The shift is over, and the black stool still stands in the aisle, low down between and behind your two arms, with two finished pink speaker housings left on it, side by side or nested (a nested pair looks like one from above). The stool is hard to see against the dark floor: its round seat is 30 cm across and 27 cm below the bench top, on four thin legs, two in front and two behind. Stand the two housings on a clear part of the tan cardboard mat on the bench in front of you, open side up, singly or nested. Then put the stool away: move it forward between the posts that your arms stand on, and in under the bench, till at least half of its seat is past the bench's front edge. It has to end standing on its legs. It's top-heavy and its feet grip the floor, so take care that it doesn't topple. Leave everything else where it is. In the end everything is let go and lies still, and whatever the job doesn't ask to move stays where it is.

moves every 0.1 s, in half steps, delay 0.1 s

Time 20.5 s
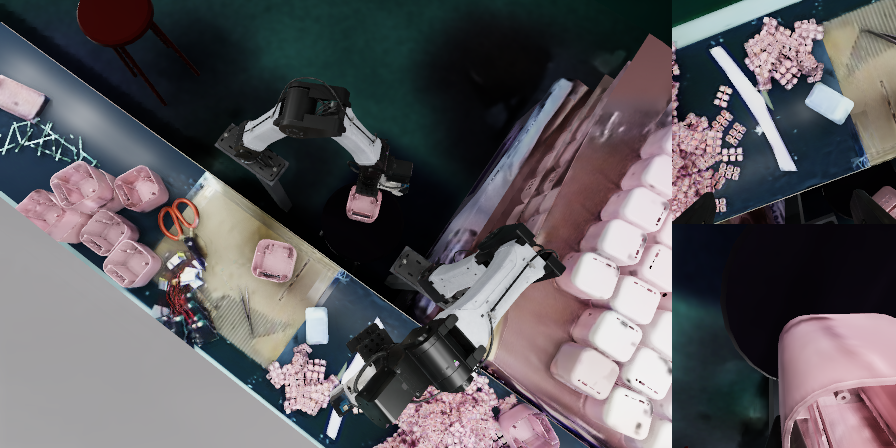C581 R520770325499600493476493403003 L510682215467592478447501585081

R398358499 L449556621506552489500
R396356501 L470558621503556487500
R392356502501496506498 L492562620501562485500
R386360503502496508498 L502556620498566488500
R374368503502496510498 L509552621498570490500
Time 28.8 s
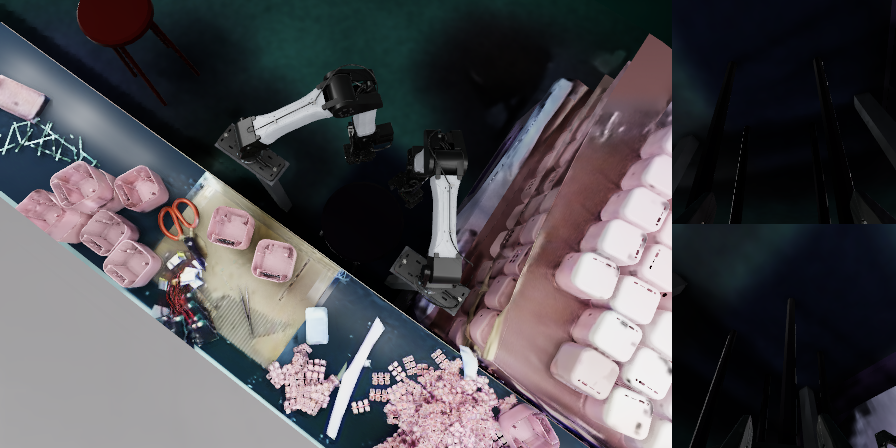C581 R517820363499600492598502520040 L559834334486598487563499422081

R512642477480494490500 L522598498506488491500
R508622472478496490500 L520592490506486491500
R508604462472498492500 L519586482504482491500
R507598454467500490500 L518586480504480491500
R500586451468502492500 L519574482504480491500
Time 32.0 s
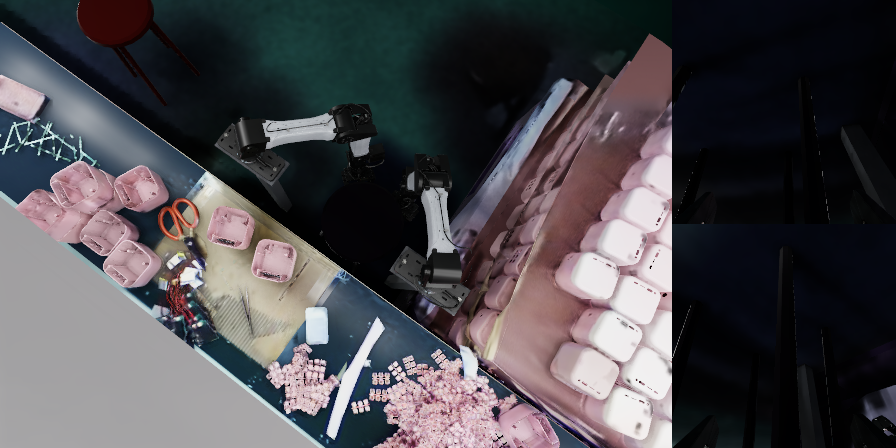C581 R522857349511592462598497520080 L561864324489598481574495433081

R496490433449504492500 L461500400460502523500
R489490429448506494500 L459502388456502523500
R489486427446506495500 L460500386456500523500
R494482430446504495500 L461496390458500523500
R493482446460504496500 L470494412467500517500
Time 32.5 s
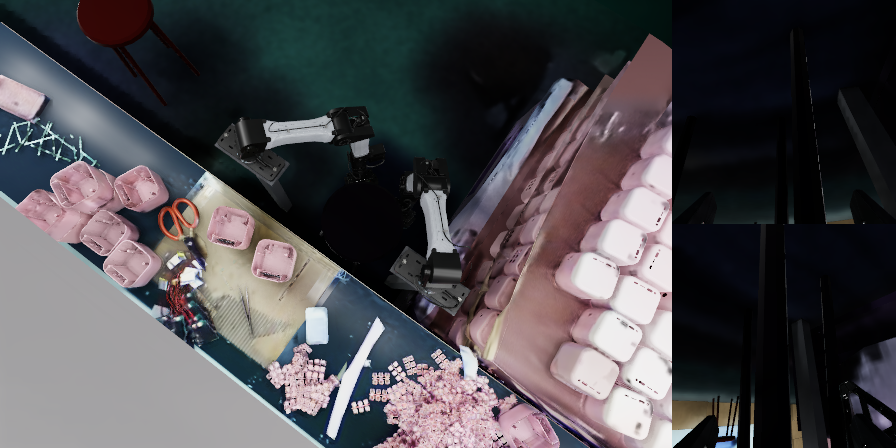C581 R526856340516577439598494519080 L556864314479591465574492433081

R488486464473502499500 L476494435476500511500
R487490476482502504500 L482494451481500508500
R488494482489502504500 L486496460485500507500
R487498484491502504500 L486498462487500507500
R485500485493502504500 L488498460487500505500
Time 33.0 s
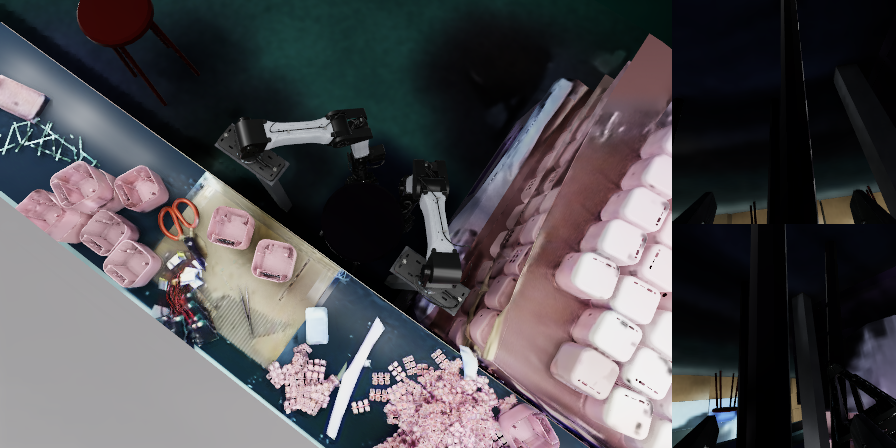C581 R526854336518569430598495519080 L554863309475588459574490434081

R487500488495502503500 L490498461487498505500
R490502492 L492498471491498504500
R497500496 L495498487
L499498496
hold
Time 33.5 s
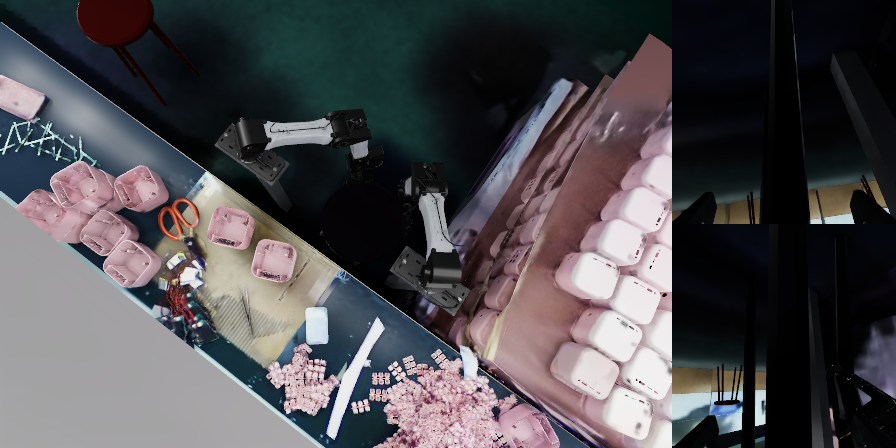C581 R524854335516568428598497519080 L553863305474585454575488435081

L499498496
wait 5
R502500500500500500460 L500500498498502500460
R502500500500500500460 L500500500500502500460
R502500500500500500460 L500500498500502500460
R500500500500500500460 L500502500500502500460
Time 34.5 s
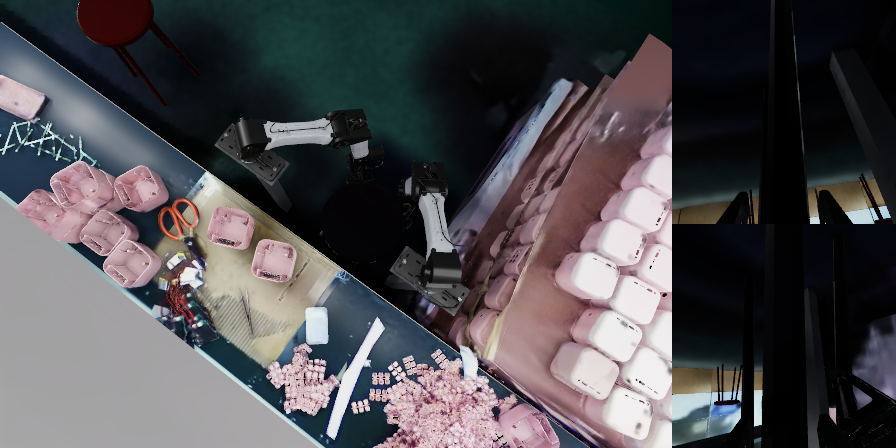C581 R525854335516567428598496519036 L553863304473585454575488435038

R498500500500500500469 L499502506502502500467
R500500500500500500478 L495502505502502500477
R500500500500500500478 L496502503502502500477
R500500500500500500478 L497502505502502500477
L495502507
L496502509
L497502507
L497502507
L497502505
L497502507
R498490498498500502490 L493492506500502502490
R495482497497500505490 L491484504497502505490
R491474496493500507490 L489474504495504507490
R491464496491500508490 L486466503494504509490
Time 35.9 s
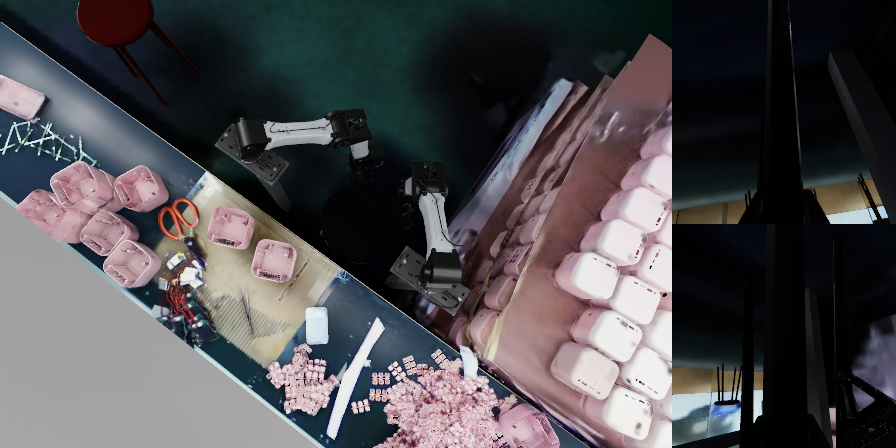C581 R525854335516568428598497519023 L553863304474585453576488436024

R495466497491500508490 L488468502494504509490
R497468495492500510490 L491470504495502507490
R497470495492500510490 L497472505495498505490
R499470494492500510490 L497474507495498505490
R499470496492498512490 L498474509495498505490
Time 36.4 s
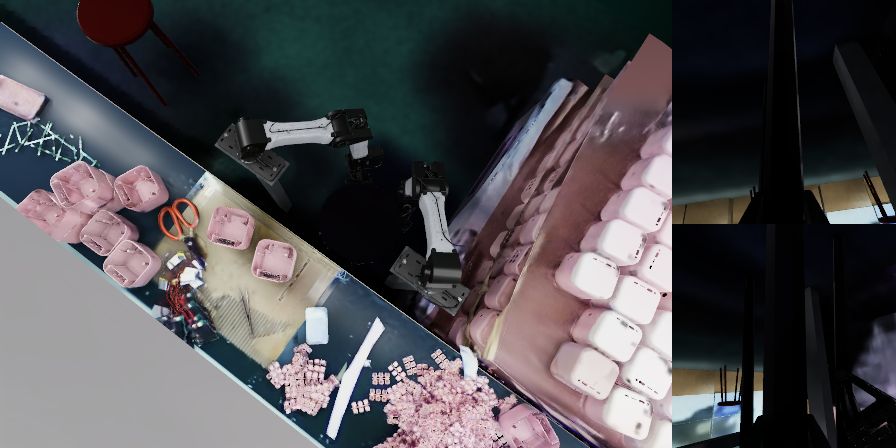C581 R524853334516568428598495517023 L552862303471584454574489434024

R499470496492498512490 L498474509495498505490
R499472494490498510490 L499474506495498503490
R499474494490498510490 L501474504493498504490
R500476492490498510490 L500476502492496502490
R500480490490496510490 L502480498492496502490
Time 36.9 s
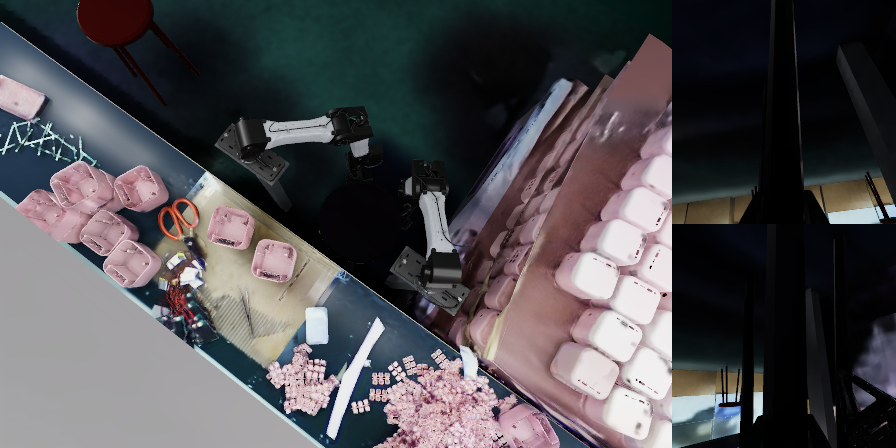C581 R523852336515568429598496517023 L551861305470584455574490433024

R500484488489496508490 L500482492492498502490
R500488488491496506490 L502486491492498500490
R500492490493496506490 L503490495
R500496492495496505490 L502496498
R501496494 L501498496
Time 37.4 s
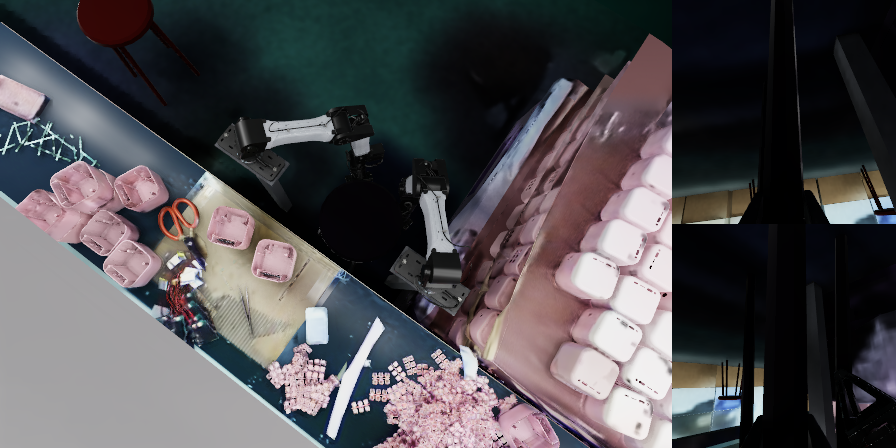C581 R523850335514566427598499517023 L551859304469582452575490435024

R501498496
R502498498
hold
hold
hold
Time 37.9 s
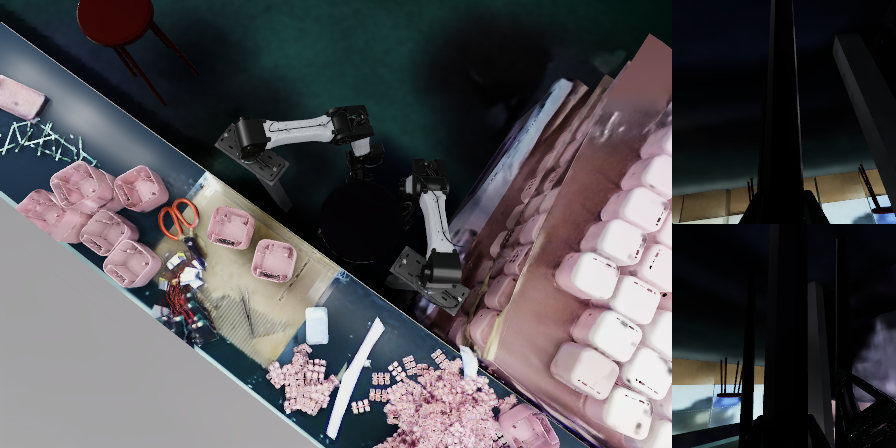C581 R523850335513566426598500518023 L551859304469582451575490435024

R486496493500502500490 L483498489500504498490
R471494486500504500490 L465494481498506498490
R452492477500508500490 L442494475500510500490
R444496475500510498490 L428498470500512500490
R435502473502512498490 L417504466500518500490
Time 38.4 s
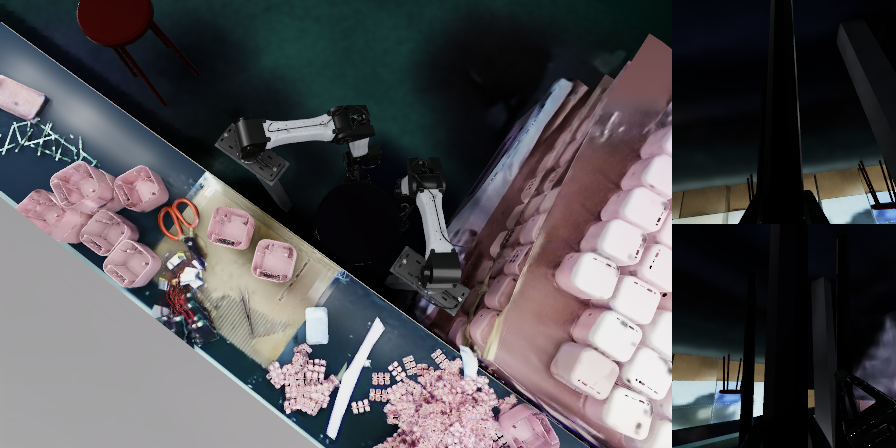C581 R518848332511565425598503517023 L546857300469581450576490436024

R431506473503514495490 L414508467502522498490
R425506473504518491490 L401510463502526500490
R418506470504520491490 L390508459500528500490
R412508467506520491490 L381510457500532502490
R407506464505520493490 L375512456501532504490
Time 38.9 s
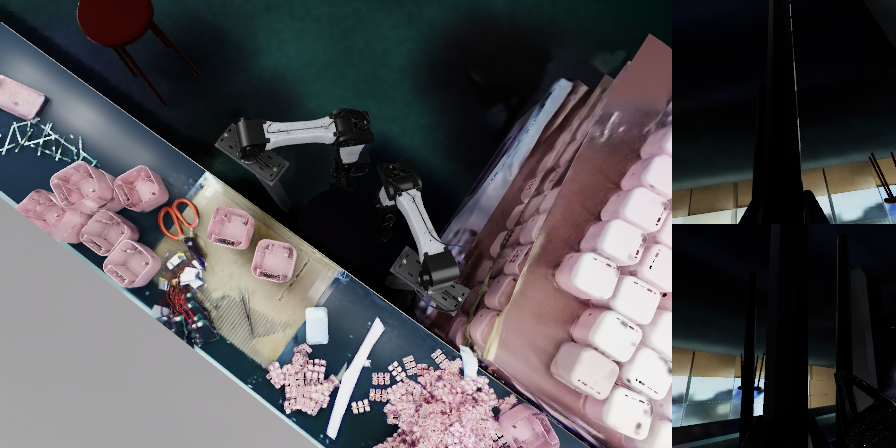C581 R504847325505564423600503509023 L529856291467580450572487432024

R407506466504516497490 L377514458503530505490
R408504468502514500490 L378514462505530505490
R412504471499508504490 L390512470506528507490
R417502472498502509490 L399510476506528509490
R419502476496498511490 L409508482502528512490
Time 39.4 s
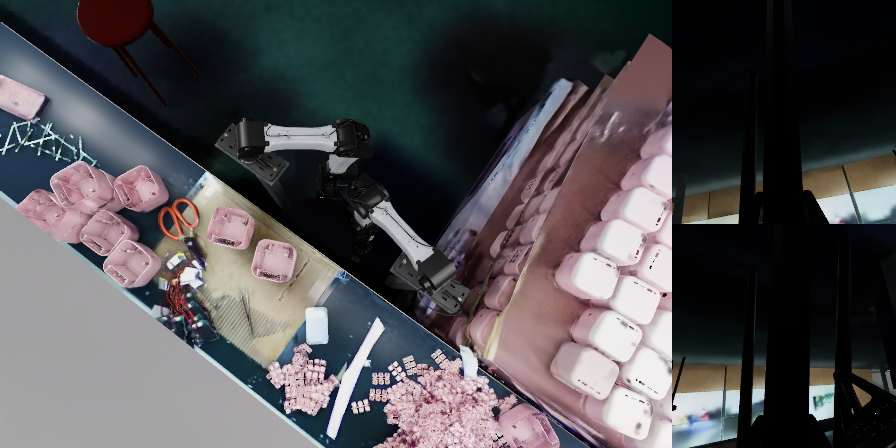C581 R490848317498567426600495493024 L509857280465581453566485426023

R416504477494498511490 L413504483500528512490
R414508479495494517490 L416508489505524513490
R408512480496494521490 L416512491509520514490
R405518485501494524490 L422520498513516514490
R402524492503492526490 L426526505520512516490
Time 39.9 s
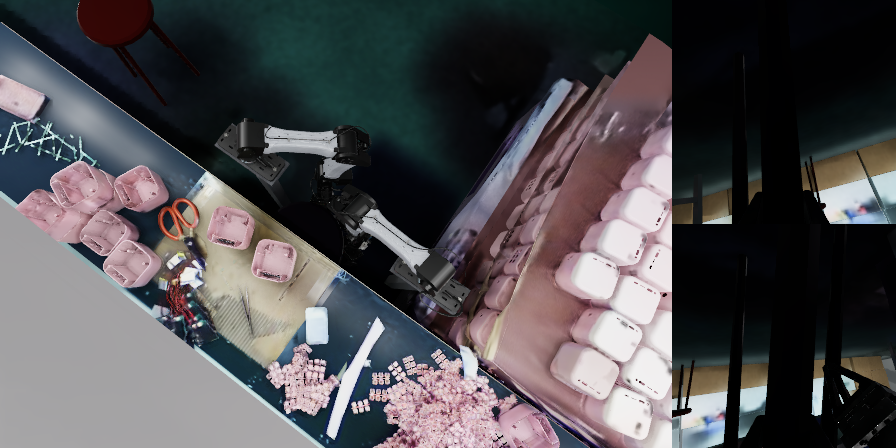C581 R487846313499565424598487488024 L502855274463578450558477422023

R500500500500500500490 L500500500500500500490
R500500500 L500500500500500500490
R503502505 L507502503
R497502505 L495504507
R495502505 L493504507
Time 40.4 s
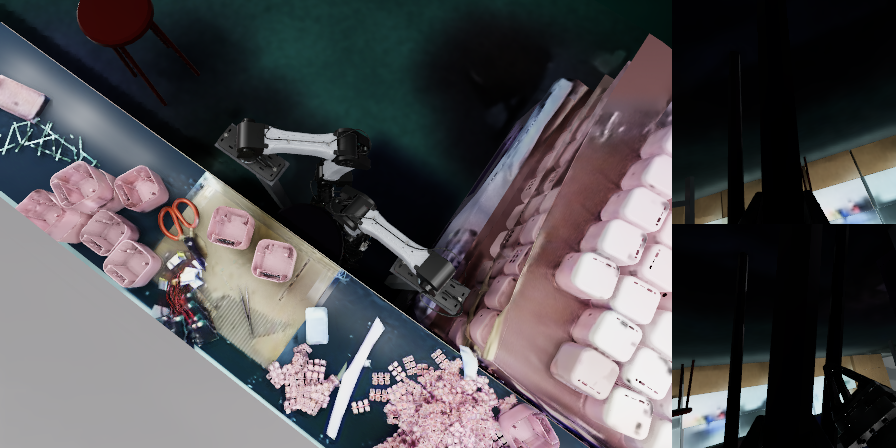C581 R487846311499565424598486487024 L502855272465578448559476423024

R495502505 L491504508
R495500505500498502490 L491504508503502505490
R493500506499498504490 L491502506504502507490
R493498504499498506490 L489500506502502512490
R493496504498500509490 L489500506501500516490
R488494502496502511490 L487498505502500520490
R486492503497502513490 L484498503501498524490
R482492502495500515490 L480496500500496529490
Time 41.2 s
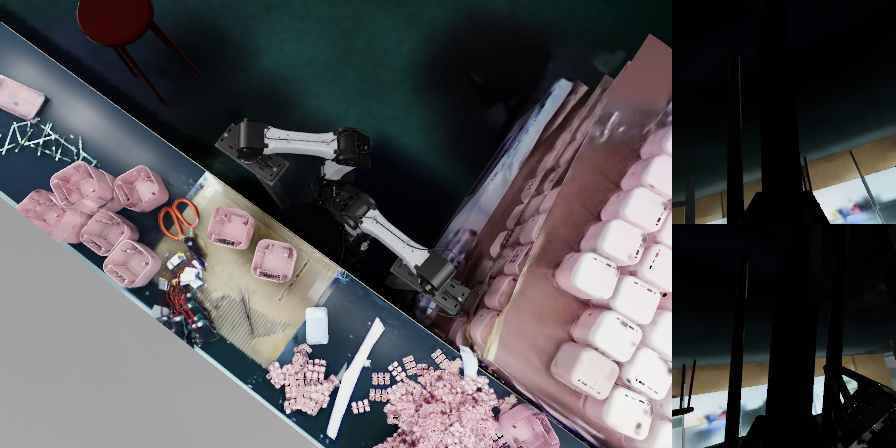C581 R488846312498565424598486486024 L503854272465578448559476423024

R478490501493500518490 L473496499499496533490
R473490499494500520490 L474496495497494535490
R469490498492500522490 L470496492496494540490
R467490499492502522490 L467494490496494542490
R469490498490502520490 L467494488494494542490
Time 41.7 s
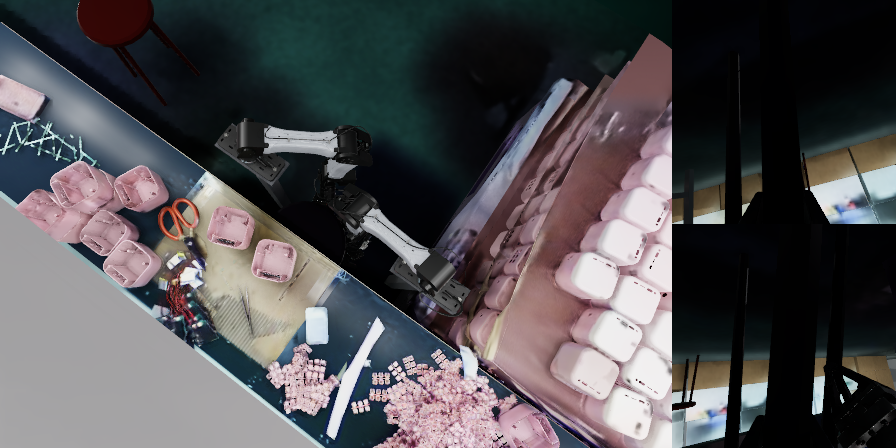C581 R488846313495564423598491485024 L502855273462576448561479424023

R469490496490502518490 L467494486494494540490
R466490495490502518490 L464494485494494542490
R466490495489502515490 L466492484496494540490
R470492494488502513490 L470492484496494538490
R472492493489502508490 L474492483497494533490
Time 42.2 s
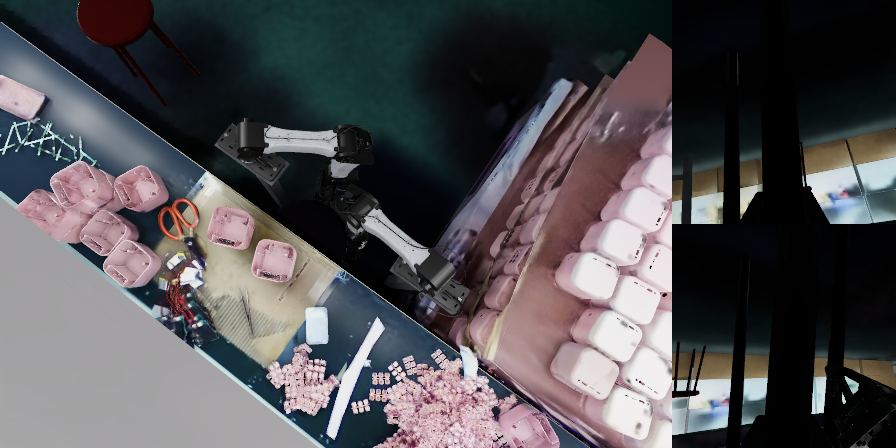C581 R487845313488563423599499484024 L500855273456572446564483425023

R474494493489500506490 L476492484496494531490
R474494493491500504490 L478494484498496529490
R476494493491500504490 L478494484497496527490
R476494493490500502490 L480494484497496527490
R478494494490500502490 L481492486497496527490
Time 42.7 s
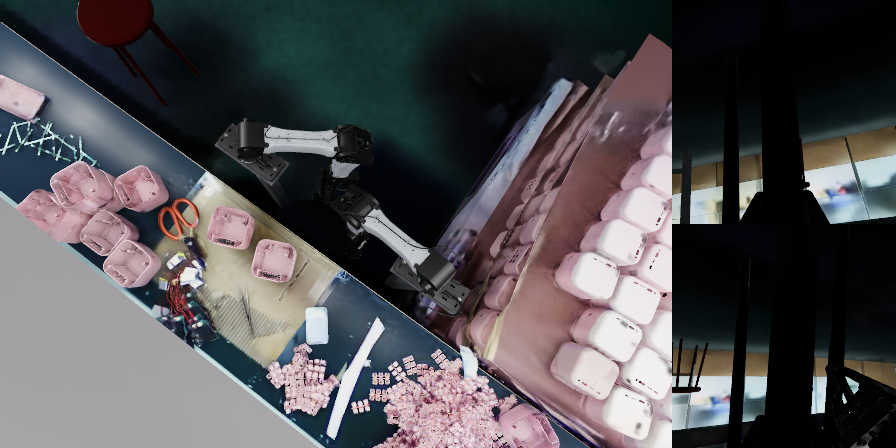C581 R486845313486563423599501483024 L499855273454570446565485425023

R480496494490500500490 L487490484497496523490
R484496493490500500490 L489488484496496519490
R487496495494500499490 L489486488495498515490
R491498496 L494490491496498511490
R494500499 L497492495498498509490
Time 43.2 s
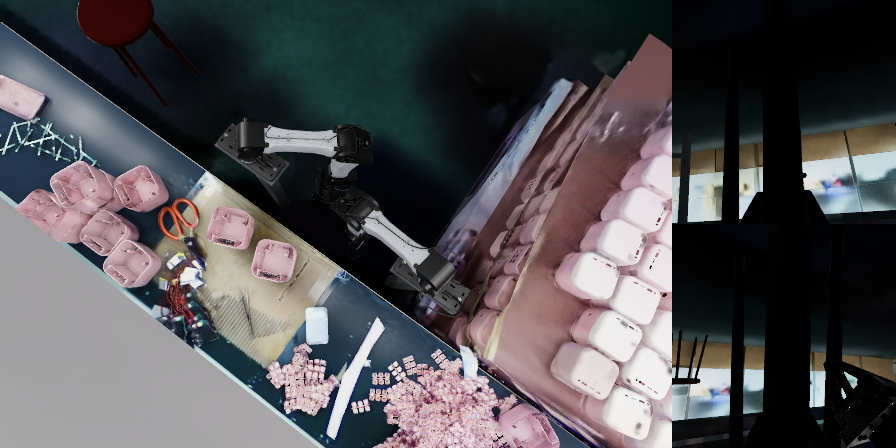C581 R484844312486560421599503485023 L496855273449566445566490426023

R496502501 L499494494499498506490
L501496496
L502498498
R498504502501504496490
R500504502 L504500497
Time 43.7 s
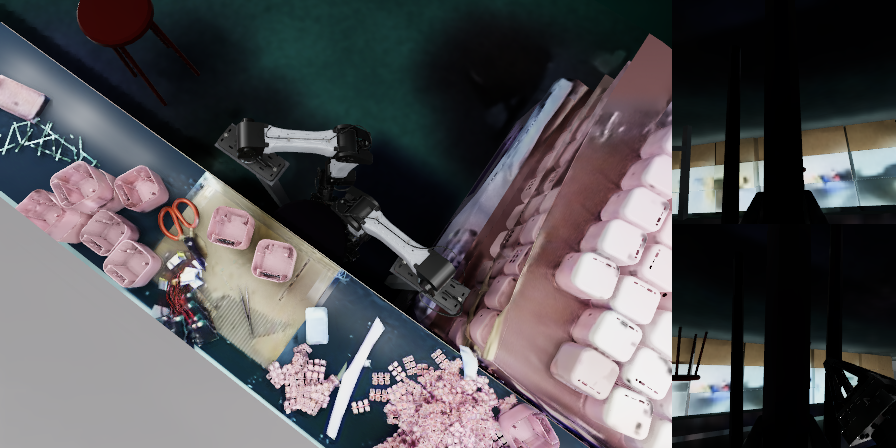C581 R483844312486558420599503485023 L496854272447564445566491426023

R500504502 L504500497
R500504502 L504500497
R500504502 L504500497
R500504502 L504500497
R500504502 L504502497
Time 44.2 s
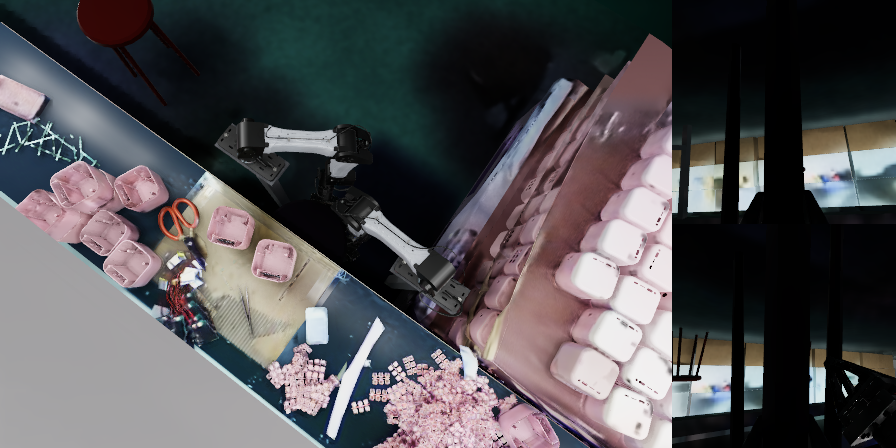C581 R483844312486558420599502484023 L496854272447564445567492426023

R500504502 L504502497
R498506498 L501502494
R497508495502500498490 L500504490499500496490
R492512489 L495506485
R489514486503500495490 L492508481
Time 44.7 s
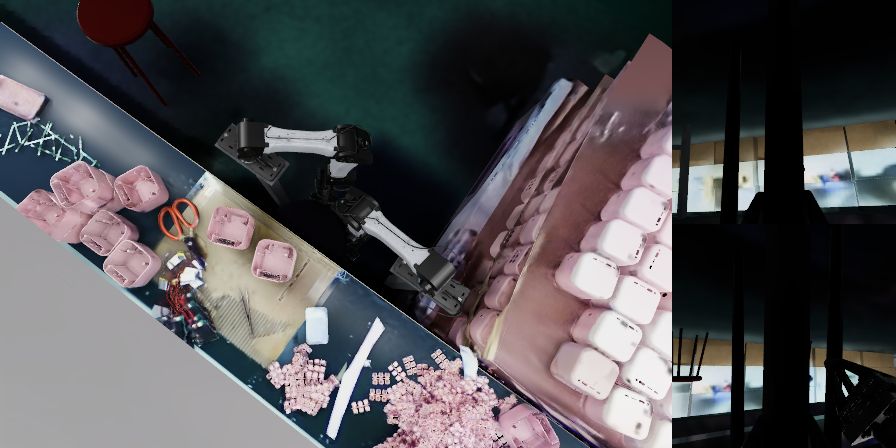C581 R483844312486558420599501484023 L496854272447564445567492426023

R488514482 L489512478499500496490
R486516482 L487514478501500496490
R486516482505500497490 L487514478
R484516483 L485514479503502493490
R483514487 L484514483503500495490
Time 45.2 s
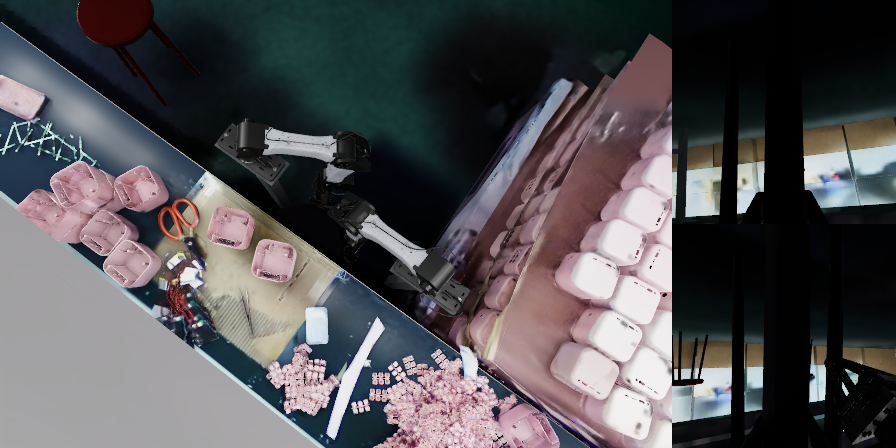C581 R482846308487558419598497483022 L494855268448564443567489426023

R482514490504498501490 L485514487505500495490
R483512495505496505490 L489512494505500497490
R484510499506494507490 L489510498508500498490
R484510503506494509490 L490510502508500500490
R482508504506494511490 L490510502508500500490
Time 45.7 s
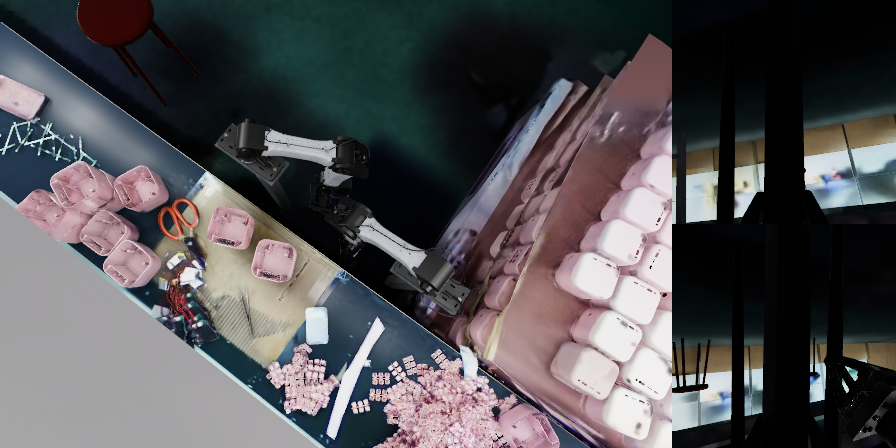C581 R481847306489557419598492480022 L494856266450564442566485426023

R482508504506494511490 L491510504508500500490
R482508504506494511490 L492508502508500500490
R483508506506494511490 L493508504506500501490
R485508505507494513490 L495504503
R485508505507494513490 L495502503
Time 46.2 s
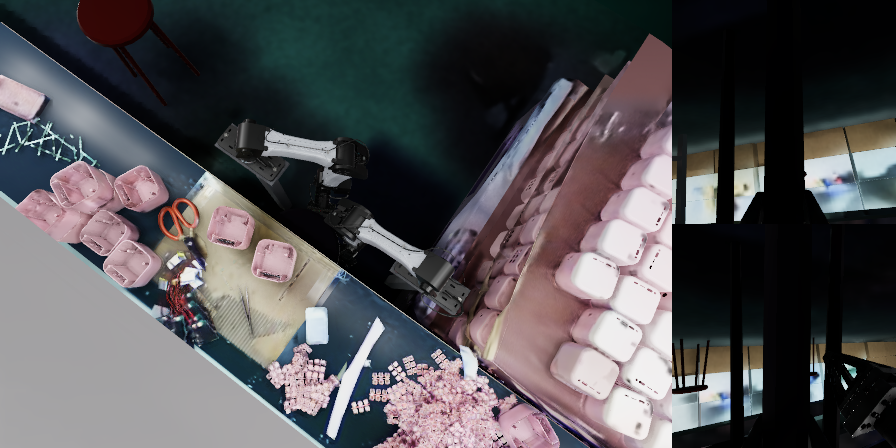C581 R481847305489557419598491481023 L493857266450566444566487426023

R485508505507496513490 L495500503
R485508507506496511490 L495498503
R487506507506496511490 L496498503
R487506507506496511490 L496498503
R487506507506498511490 L496498503
R489506506506498509490 L496498503
R489506506506498509490 L496498503
R489506506506498509490 L496498503
R489506506506498509490 L496498503
R489506506506498509490 L496498503
R489506506506498509490 L496498503
R489506506506498509490 L496498503
R489506506506498509490 L496498503
R489506506506498509490 L496498503
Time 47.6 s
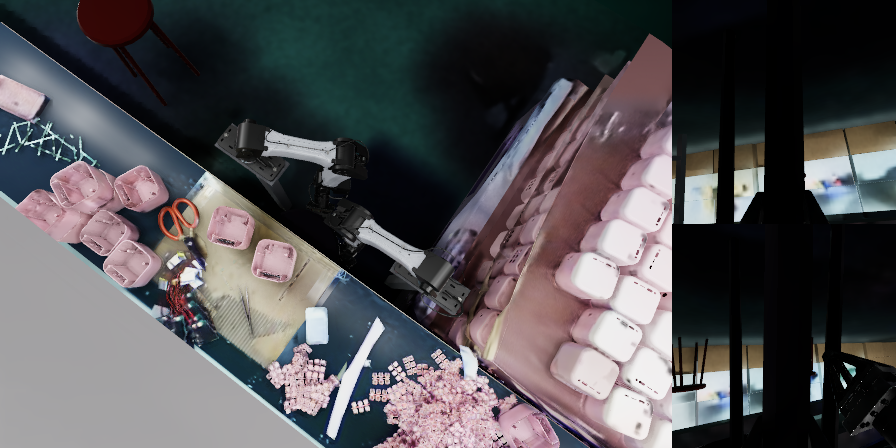C581 R481847305490557419598492482023 L493857266450566444566488426023

R491506506506498509490 L496498503
R491504504504498507490 L496498503
R491504504504498507490 L496498503
R491504504504498507490
R491504504504498507490
R491504504504498507490
R491504504504498507490
R491504504504498507490
R491504504504500507490
R491502504504500507490
R491502504504500507490
R490504502502498510490 L498498498
R490504500500498512490 L495498497498500502490
R487506499499498513490 L495500495
R487508497497498515490 L494500493496500503490
R485508497497498517490 L491502494
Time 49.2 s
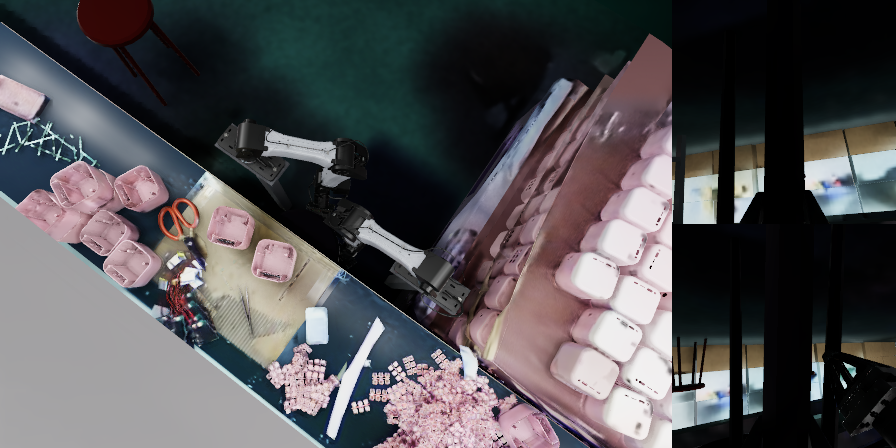C581 R481847305490557418598492482023 L493858265450566444566487426023

R483508495498498519490 L488500492
R479506496498498519490 L486500493499498506490
R477506497500498518490 L484500491499498506490
R476510495500498518490 L482502491499496506490
R474514495501500516490 L482506491501496504490
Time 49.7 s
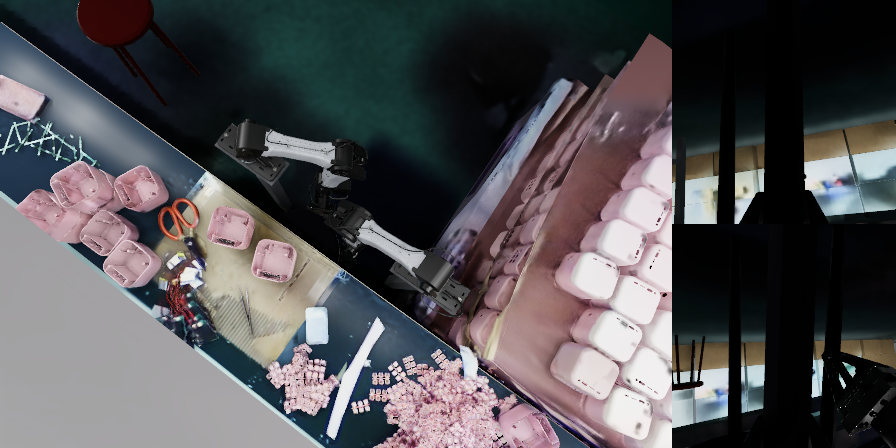C581 R481848304490555417598492483023 L494859265451566444566486426023

R474518495503500516490 L482510491504496499490
R473522497505502513490 L486516491507496494490
R473526497508502511490 L484522491511496492490
R473532499510502508490 L486530493516496487490
R476532501512504508490 L487530495516496487490
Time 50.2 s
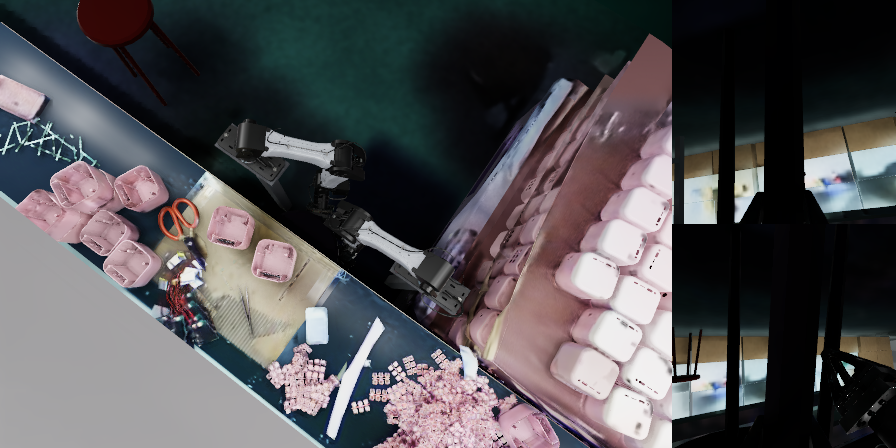C581 R480849304490552415599494485024 L493859264451565442566485426023

R500500500500500500490 L500500500500500500490
R500500500 L500500500
R502492500 L504500497
R500492500
R506496501 L504504499
R513498501 L508508500502500498490
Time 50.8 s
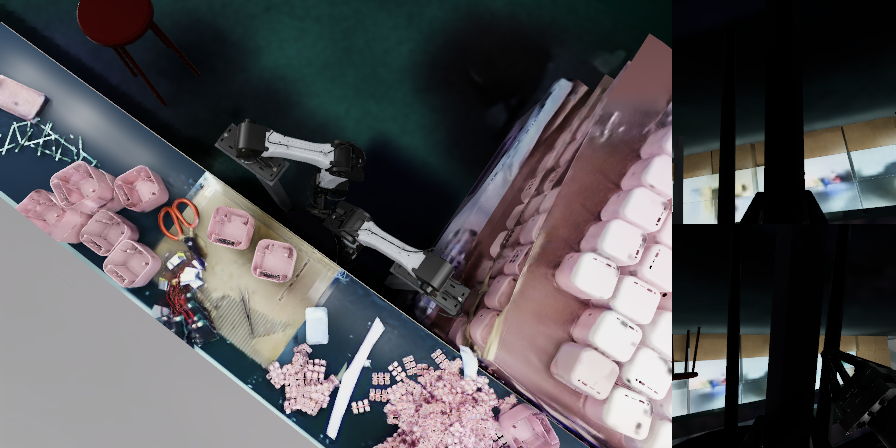C581 R479849303491552415599495486024 L492859264451565442566485427023

R519502502 L515512501
R526506505 L521516502501498496490
R529510504 L524518505
R531510504 L525518503503498495490
R527508503 L522514499501498494490
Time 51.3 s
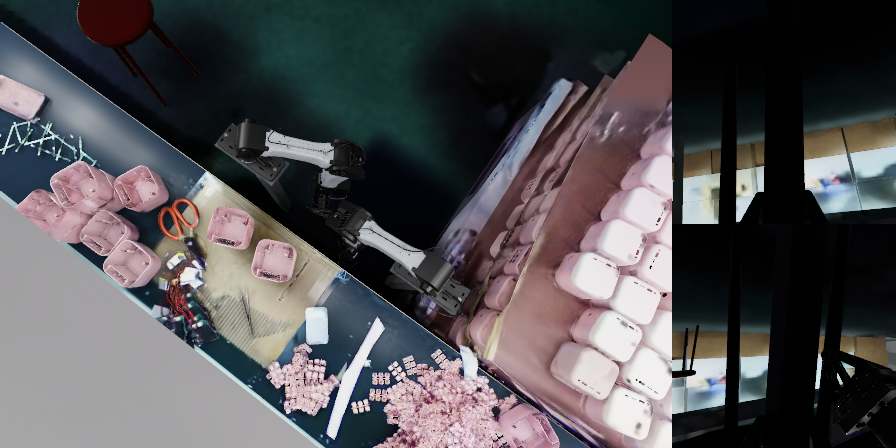C581 R481850304490551415599497487024 L494860265450565443567487427023

R525504501501504494490 L514512499501500494490
R522502499500504492490 L510510498501500494490
R520502500500506492490 L510510498501500494490
R520502500500506492490 L510510498501500494490
R520502500500506492490 L510510498501500494490
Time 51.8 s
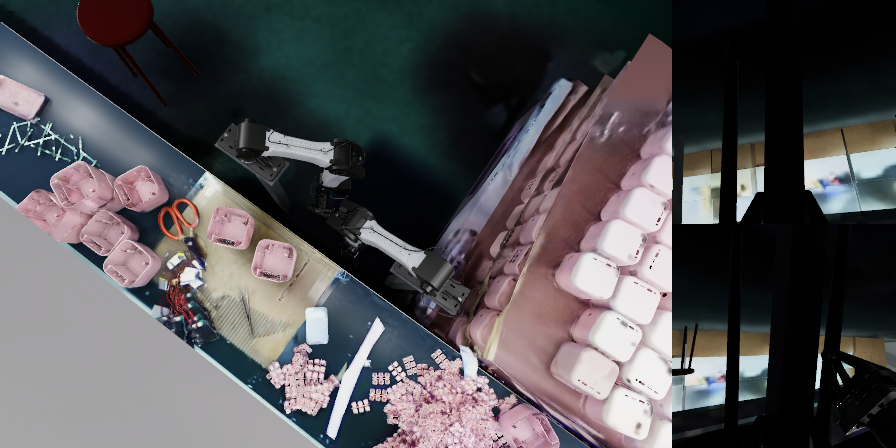C581 R481850304490551414599498488024 L494860265450565443567487427023

R520502498500504492490 L510508498501500494490
R518500498500504492490 L510508498501498494490
R516500499502504491490 L508508498501498494490
R516500499502504491490 L508508498501498494490
R516500499500504492490 L513508493500498492490
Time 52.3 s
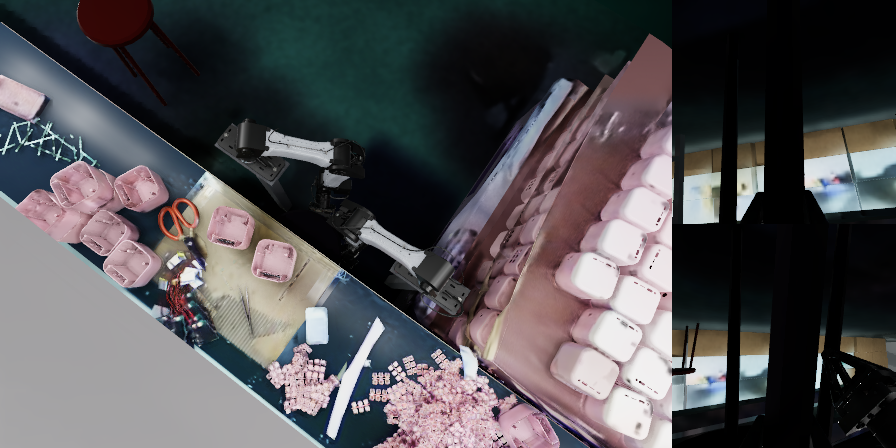C581 R482851304490551414599499487024 L495860265450565443566487426023

R516500499500504492490 L511506494500500492490
R516500499500504492490 L511506494500500492490
R516500497500502492490 L509506496501500494490
R516500497500502492490 L508506498501500494490
R518500496500502492490 L508506498501500494490
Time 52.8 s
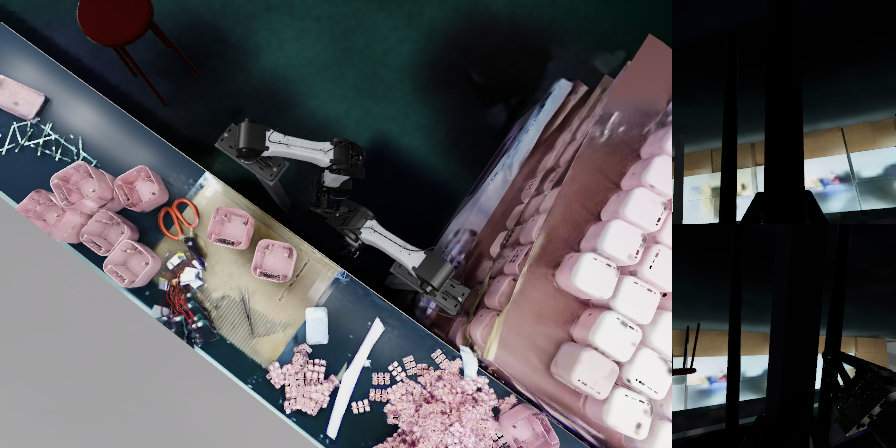C581 R482851305489551415599499487024 L495860265450565443566487426023

R516500497500502492490 L507506496501500494490
R516500497500502492490 L507506496501500494490
R516500497500502492540 L507506496501500494540
R516500497500502492540 L507506496501500494540
R520496496499504486540 L506508501503500495540
R536484485485510466519 L498510521510504500520
R541482483481512459513 L494510530513506501514
R541480483479510459500 L493510528513506501506
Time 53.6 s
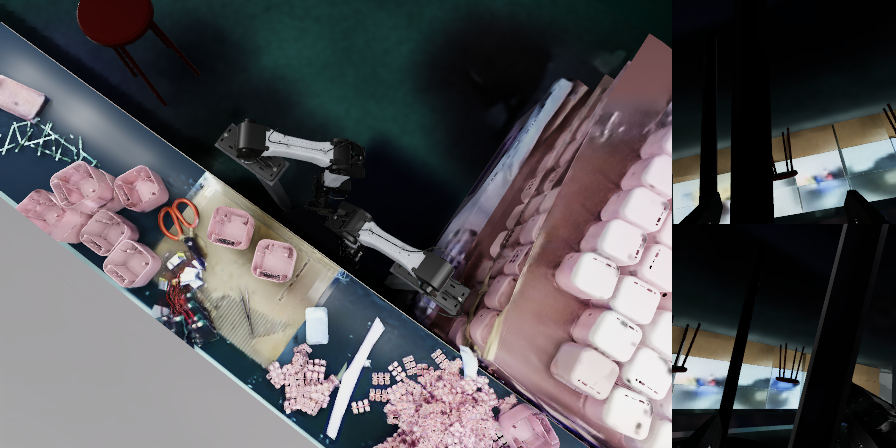C581 R478853307484557420599514491078 L496860261454564438568481430077

R541482483482510461500 L493510526511504502500
R538484486483508465500 L494506520509504502500
R531486490488508472500 L493504516507502503500
R523490491492506479500 L495502507
R517494494495504487500 L495500503
